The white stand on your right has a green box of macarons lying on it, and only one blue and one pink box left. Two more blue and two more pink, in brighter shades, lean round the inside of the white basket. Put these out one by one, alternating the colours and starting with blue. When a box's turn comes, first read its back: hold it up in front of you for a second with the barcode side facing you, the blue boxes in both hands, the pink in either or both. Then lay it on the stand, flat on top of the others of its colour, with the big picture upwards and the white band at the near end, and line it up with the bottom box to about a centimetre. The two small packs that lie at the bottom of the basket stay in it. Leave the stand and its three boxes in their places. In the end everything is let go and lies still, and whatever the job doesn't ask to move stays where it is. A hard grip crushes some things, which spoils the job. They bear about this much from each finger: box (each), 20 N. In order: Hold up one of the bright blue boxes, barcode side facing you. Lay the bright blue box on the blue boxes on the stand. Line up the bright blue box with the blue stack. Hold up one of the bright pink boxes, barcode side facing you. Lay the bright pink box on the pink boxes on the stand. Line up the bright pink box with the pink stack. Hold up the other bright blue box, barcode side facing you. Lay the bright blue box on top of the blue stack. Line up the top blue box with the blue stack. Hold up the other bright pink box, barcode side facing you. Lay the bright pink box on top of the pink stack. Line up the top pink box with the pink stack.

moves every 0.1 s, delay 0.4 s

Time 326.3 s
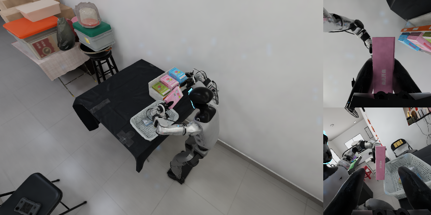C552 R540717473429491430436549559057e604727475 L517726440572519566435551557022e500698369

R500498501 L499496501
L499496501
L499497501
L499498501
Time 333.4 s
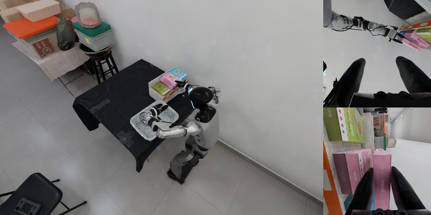C552 R529745515417504555498400504024e609732472 L505721429572518567434549558056e501700364

hold
hold
hold
hold
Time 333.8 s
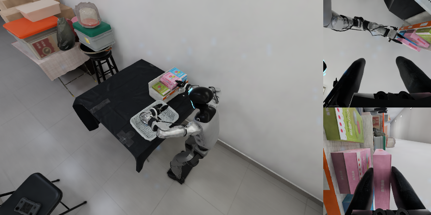C552 R529744516417502556499400502024e609732472 L505721429572518567434549558056e501700364

R500507500
R500514499500499500500
R500519499
R499520499
R499517499
R499513499
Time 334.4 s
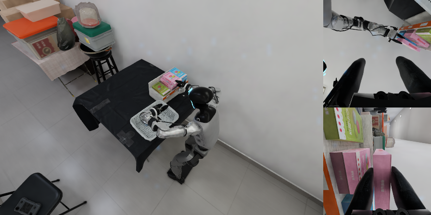C552 R529745516417502556499400502024e608733471 L505721429572518567434549558056e501700364

R500507499500499500516
R500504499500499500516
R499503499499499500511
R500504500
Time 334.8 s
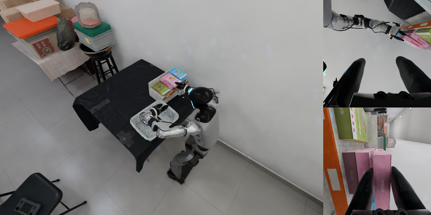C552 R529750516417502555499400501024e608736471 L505721429572518567434549558056e501700364

R500504500
R500505499
R500504499
R500503499
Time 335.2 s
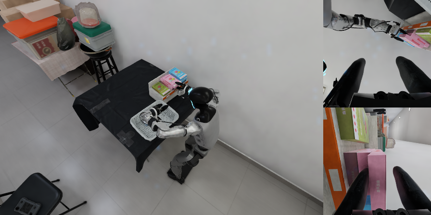C552 R529750516416500555500400501039e607736471 L505721429572518567434549558056e501700364

R500502500
hold
hold
hold
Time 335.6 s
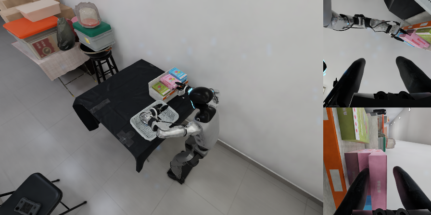C552 R529750515416501555500400501039e607736471 L505721429572518567434549558056e501700364

hold
R507500493
R513500487
R516497482
R514491482
R510492489487503513500
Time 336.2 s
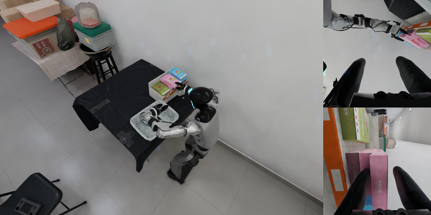C552 R529752515416502555498400502039e609736470 L505721429572518567434549558056e501700364

R505492497472507523500
R503493504457511534518
R503495505450512538518
R504497505447512540510
